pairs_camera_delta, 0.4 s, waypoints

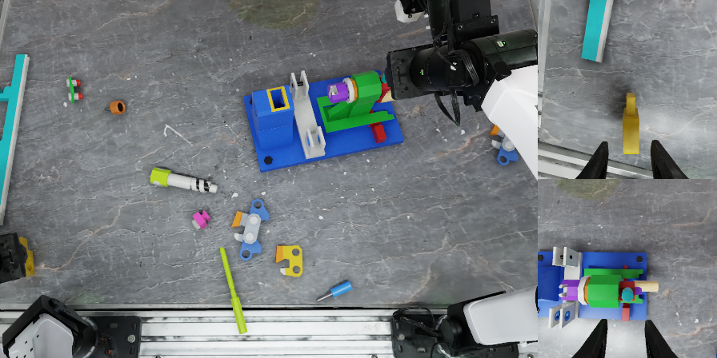R 205 -165 725, -15 -18 97, 97 -21 12, 34. L -416 125 742, -11 7 99, 97 -23 12, 39. Camera 815, 1 -32 -95

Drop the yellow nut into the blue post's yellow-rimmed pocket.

R: position x=+0 y=+0 z=+0 grip=+1 | L: position x=-3 y=+3 z=+41 rotation rx=-0.1 ry=+0.3 rz=-1.5 grip=+1
